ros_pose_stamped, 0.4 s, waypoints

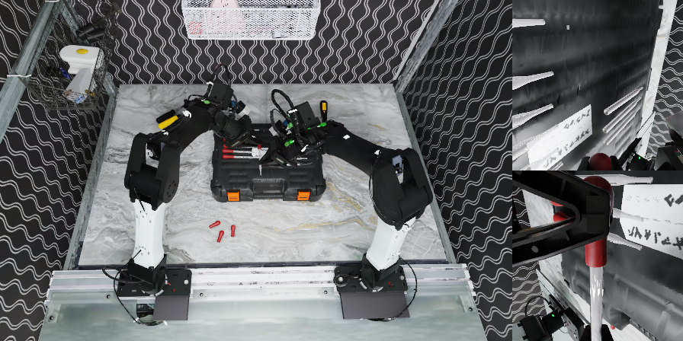R 325 -4 131, -2 76 -65, -2 -65 -76, 6. L 405 11 127, 0 -76 -65, 1 -65 76, 10. Camera -148 40 944, 48 -2 -88, -2 -100 2
right_pose: {position: {x: 0.3249, y: -0.0039, z: 0.1311}, orientation: {x: -0.909, y: 0.003, z: 0.015, w: 0.417}}
right_gripper: {position: 0.0055}
left_pose: {position: {x: 0.4047, y: 0.0114, z: 0.1274}, orientation: {x: 0.908, y: 0.005, z: -0.004, w: 0.419}}
left_gripper: {position: 0.0104}

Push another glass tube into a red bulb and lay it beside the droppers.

right_pose: {position: {x: 0.3407, y: -0.0041, z: 0.1308}, orientation: {x: -0.908, y: -0.002, z: 0.001, w: 0.418}}
right_gripper: {position: 0.0000}
left_pose: {position: {x: 0.3952, y: 0.0114, z: 0.1280}, orientation: {x: 0.909, y: 0.012, z: -0.015, w: 0.417}}
left_gripper: {position: 0.0000}
